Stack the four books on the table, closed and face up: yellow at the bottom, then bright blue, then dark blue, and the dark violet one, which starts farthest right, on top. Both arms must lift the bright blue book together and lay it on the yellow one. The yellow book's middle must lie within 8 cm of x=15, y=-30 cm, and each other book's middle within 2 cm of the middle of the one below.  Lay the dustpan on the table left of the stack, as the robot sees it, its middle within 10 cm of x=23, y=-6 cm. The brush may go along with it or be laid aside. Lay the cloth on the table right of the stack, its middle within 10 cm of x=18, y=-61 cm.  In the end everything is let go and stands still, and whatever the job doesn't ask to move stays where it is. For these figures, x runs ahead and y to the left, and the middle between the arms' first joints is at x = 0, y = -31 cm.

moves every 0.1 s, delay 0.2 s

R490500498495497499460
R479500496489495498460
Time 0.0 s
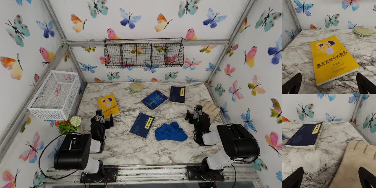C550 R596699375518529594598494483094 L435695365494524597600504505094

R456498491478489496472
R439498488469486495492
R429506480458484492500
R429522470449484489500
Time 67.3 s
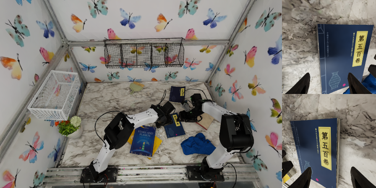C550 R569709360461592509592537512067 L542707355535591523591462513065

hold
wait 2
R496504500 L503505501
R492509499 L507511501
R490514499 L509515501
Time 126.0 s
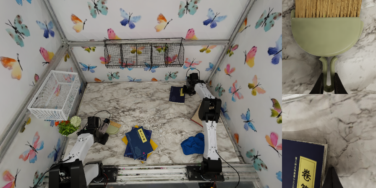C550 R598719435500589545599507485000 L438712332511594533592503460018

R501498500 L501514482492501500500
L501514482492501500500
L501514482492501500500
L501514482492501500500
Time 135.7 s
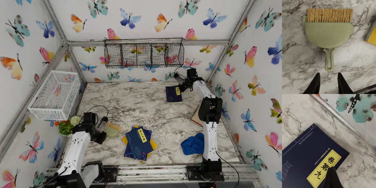C550 R584700438479580557578479558000 L438699327511596526592500460031

R514550501493505501500
R506557501494503501500
R502555500495503500500
R501552500495503500500
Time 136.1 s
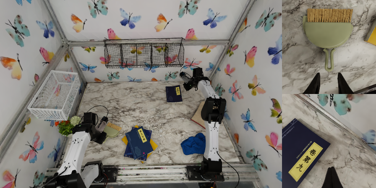C550 R591703439482580558581479554000 L438699327511596526592500460031

R500545502496503500500
R499541502497502500500
R498539500496502501500
R497538499495502501500
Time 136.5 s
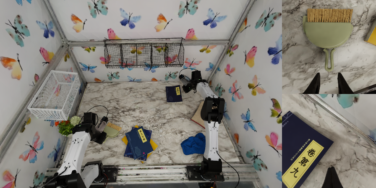C550 R591709440483580557582479554000 L438699327511596526592500460031

R497535499495502501500
R498534499495502500500
R497533498495501500500
R497532498496501500500
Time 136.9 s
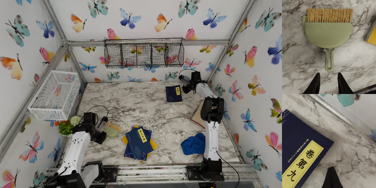C550 R591710440483580557582480553000 L438699327511596526592500460031

R497531498496501500500
R497532498495501501500
R498528497495501501500
R499519497496501500500
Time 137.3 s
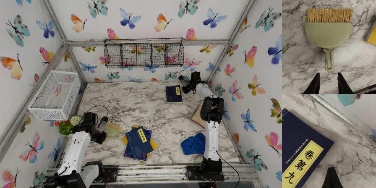C550 R591713440483580557582480553000 L438699327511596526592500460031

R500505499
hold
hold
hold
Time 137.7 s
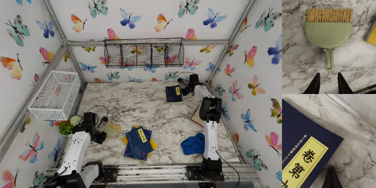C550 R590718439483582554583482553000 L438699327511596526592500460031

hold
R497500500
R494500500
R492500500500499500500
R490500500500498501500
R489500499
R489500499500497501500
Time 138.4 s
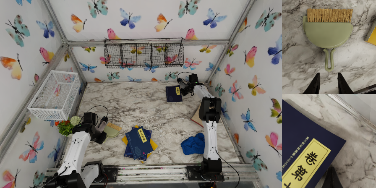C550 R588718439483582554582481554000 L438699327511596526592500460031

R488500499
R485500499500497501500
R480500499500496501500
R477500499500495501500
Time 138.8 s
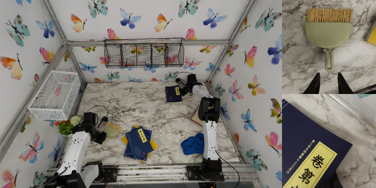C550 R586718439482582554581481555000 L438699327511596526592500460031

R474500498500494501500
R473500498500494501500
R471500497500494501500
R470500497500494501500
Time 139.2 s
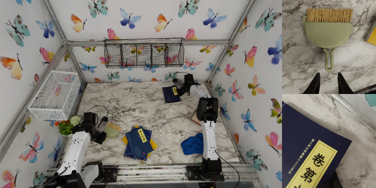C550 R579718439480582553579481558000 L438699327511596526592500460031

R469500496500493501500
R468500495500493501500
R468501495500493501500
R467501494500493501500
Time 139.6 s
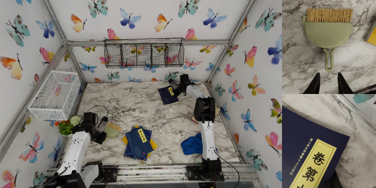C550 R569718438477582552575481563000 L438699327511596526592500460031

R467501493499493501500
R468501493499493501500
R468501492499493501500
R468501492499493501500
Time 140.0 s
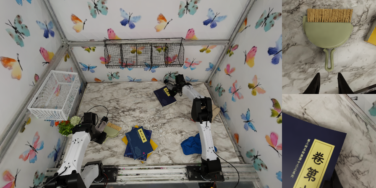C550 R559718436474582551571480567000 L438699327511596526592500460031

R468501491499493501500
R468501491499493501500
R468501490499493501500
R469501490499493502500
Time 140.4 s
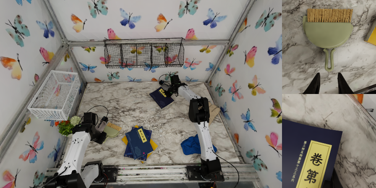C550 R550718434471582549567480572000 L438699327511596526592500460031

R469501489499493502500
R469502489499493502500
R469502488499493501500
R468502487499493501500
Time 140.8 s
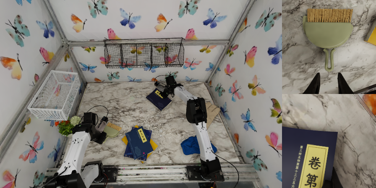C550 R540718431469582548563480575000 L438699327511596526592500460031

R471502487499493501500
R474502488498494502500
R481503490498495502500
R485503492498496502500
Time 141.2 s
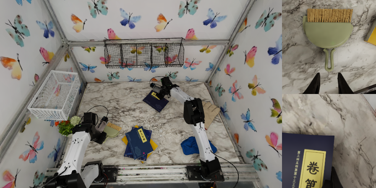C550 R531718428466582546558480579000 L438699327511596526592500460031

R489503493498496501500
R491503494498497501500
R492503494498497501500
R493503495498497501500
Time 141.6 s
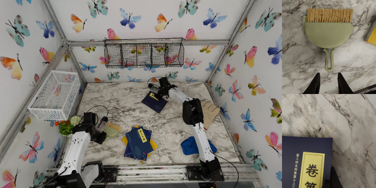C550 R529718427465582546557480580000 L438699327511596526592500460031

R494503495498497501500
R495503496498498501500
R495503496498498501500
R495503496498498501500
R496502496498498501500
R497502496
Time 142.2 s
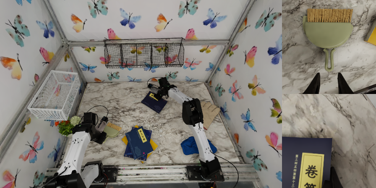C550 R528718427464582545556480580000 L438699327511596526592500460031

R499501497
hold
hold
hold
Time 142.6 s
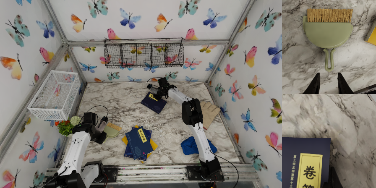C550 R527719426463582543555482581000 L438699327511596526592500460031

R503496502
R505492505
R511490503499500499500
R518488502500501498500
R527490496499501496500
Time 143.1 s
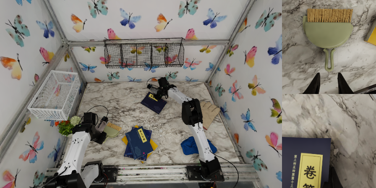C550 R527718425463583541554484582000 L438699327511596526592500460031

R532490491498502495500
R541490486496503493500
R545490484496503492500
R545491484496503491500
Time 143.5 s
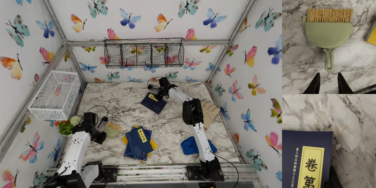C550 R530719422464585538553485584000 L438699327511596526592500460031

R544490484497503490500
R539491487498503491500
R535491489498503492500
R527493492499503493500
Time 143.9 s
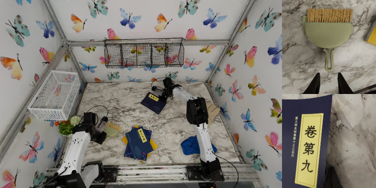C550 R539719417468589533552487584000 L438699327511596526592500460031

R520495492500503494500
R516496492501503495500
R513497492501503495500
R513497493501503495500
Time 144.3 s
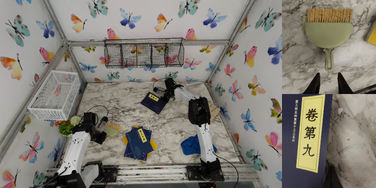C550 R542719414470590532552487584000 L438699327511596526592500460031

R512498493500504495500
R510498490499505496500
R508498487499505496500
R507498484497507497500
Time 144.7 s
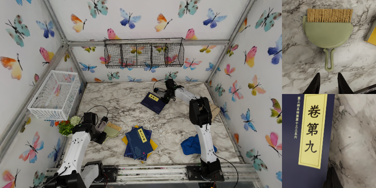C550 R542719414471590533552486584000 L438699327511596526592500460031

R505499483497508497500
R503499482496509498500
R501499481495509499500
R500499479494510500500
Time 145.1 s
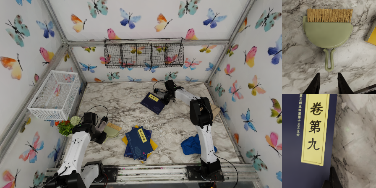C550 R542719411472590534556486582000 L438699327511596526592500460031

R499499478494511501500
R497499476494513501500
R495499475493513502500
R493499475493514502500
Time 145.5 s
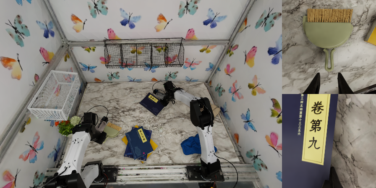C550 R540719407473591533563491577000 L438699327511596526592500460031

R492500474493515503500
R491500472492516503500
R489500471492517503500
R488500472492517503500
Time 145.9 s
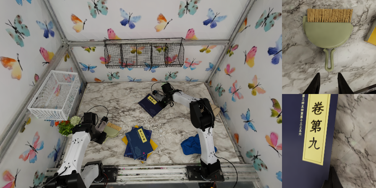C550 R536719401474591531571497570000 L438699327511596526592500460031

R487499472492517503500
R486499473492517503500
R486499473492517503500
R486499474492517503500
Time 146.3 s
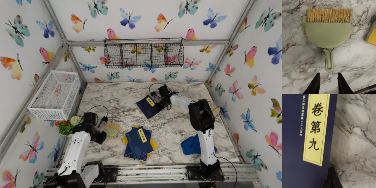C550 R530719394474592529580504559000 L438699327511596526592500460031

R486499475492517503500
R486499476492517503500
R486499477492517504500
R488499480492516503500
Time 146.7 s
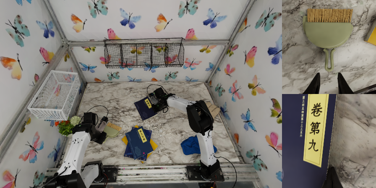C550 R524719389475593527588510547000 L438699327511596526592500460031

R490499482493515503500
R498497487495511502500
R505496491496509501500
R513493495497506500500
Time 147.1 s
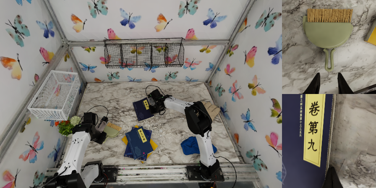C550 R520719385475593525592515535000 L438699327511596526592500460031

R518489497498504499500
R519479497498503499500
R519469498
R518460502501503499500
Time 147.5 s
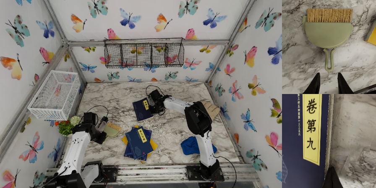C550 R520719383475594522593517533000 L438699327511596526592500460031

R515451508504503500500
R511449513507502501500
R509452513508502502500
R509463511507502501500
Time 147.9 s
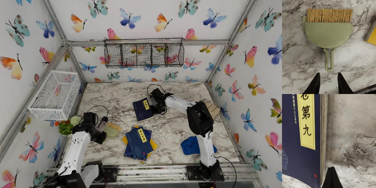C550 R523714381477596517594517531000 L438699327511596526592500460031

R509471510506502501500
R508475511507502501500
R508475513507502501500
R507475514508502501500
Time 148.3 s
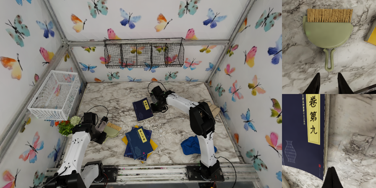C550 R524711380477596517594517531000 L438699327511596526592500460031

R507475514508502502500
R506477513508502501500
R503482510506501501500
R500492507504500500500
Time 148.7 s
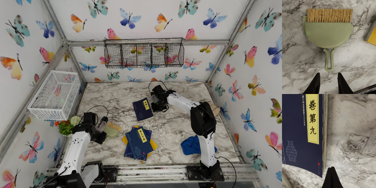C550 R525706382476595520594518530000 L438699327511596526592500460031

R500500503
R501504501
R500504500
R500504499
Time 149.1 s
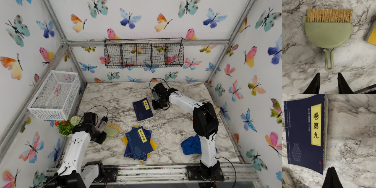C550 R525703384475594524594517531000 L438699327511596526592500460031

R500504499
R500504499
R500504498
R500504498
R500504499
R501504499
R498502503498501502540 L506500508500498499534
R495501508496501504540 L512500515499496497534
